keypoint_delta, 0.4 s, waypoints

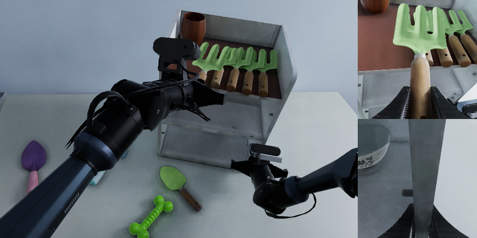R 298 660 504, 15 43 89, 99 -1 -16, 11. L 64 346 442, 44 45 78, 90 -20 -39, 21. Camera 728, 6 71 70, 100 -8 0

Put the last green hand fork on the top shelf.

R500500500511500498489500502 L533491584455533506491523486
